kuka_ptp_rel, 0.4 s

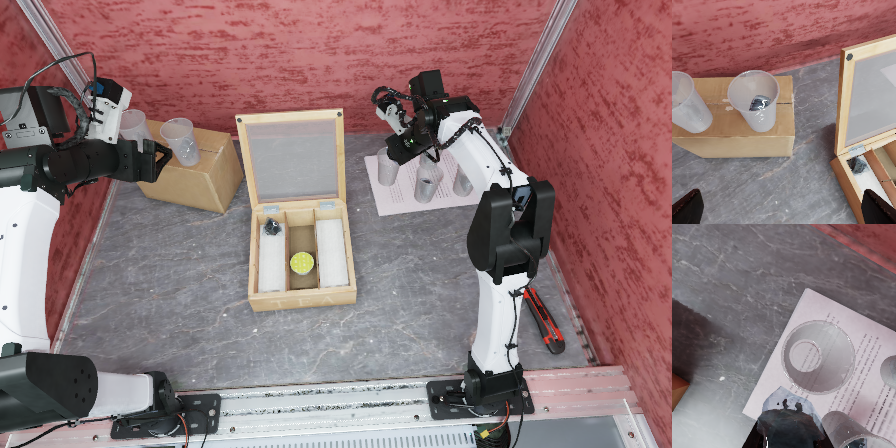R joints 9 121 114 -53 -11 -21, 515 -191 164, 46 27 -85, 54 -84 3, 23. L joints 8 81 93 -53 22 16, 384 297 335, 75 -26 -60, -32 -95 2, 93. Camera -114 -22 821, 55 -2 -83, -5 -100 -1

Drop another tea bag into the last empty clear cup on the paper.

R: PTP_REL {A1 -0.96, A2 2.13, A3 3.12, A4 -0.13, A5 -0.37, A6 1.59}
R: GRIP(0.0)
L: GRIP(93.6)
